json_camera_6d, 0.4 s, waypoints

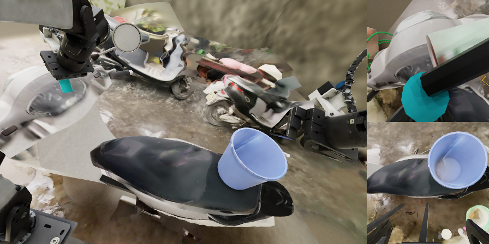R 258 39 349, -18 23 96, 92 39 8, 93. L -363 -139 444, -73 23 64, 53 -39 75, 27. Camera 1504, 32 -64 -70
{"right": {"position": [0.258, 0.039, 0.349], "rotation": [0.354, -0.892, 0.280, 0.917, 0.390, 0.084], "gripper": 0.093}, "left": {"position": [-0.363, -0.139, 0.444], "rotation": [-0.421, -0.893, -0.161, 0.532, -0.386, 0.754], "gripper": 0.027}}

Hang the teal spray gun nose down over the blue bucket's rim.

{"right": {"position": [0.258, 0.039, 0.349], "rotation": [0.354, -0.892, 0.280, 0.917, 0.390, 0.084], "gripper": 0.093}, "left": {"position": [-0.305, -0.159, 0.428], "rotation": [-0.111, -0.975, -0.195, 0.754, -0.210, 0.623], "gripper": 0.000}}
